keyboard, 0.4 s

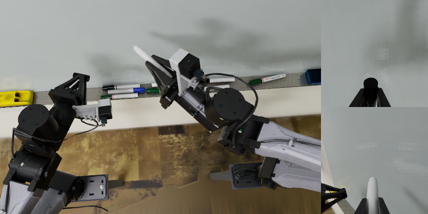R -20 450 239, -73 -12 67, 67 6 74, 16. L -219 564 248, 24 25 94, -8 97 -24, 18. Camera 811, -1 96 29, 100 1 0

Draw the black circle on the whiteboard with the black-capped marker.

R> a2 r19 w13 i1 x16 L> a21 r1 s7 q2 l1 x18
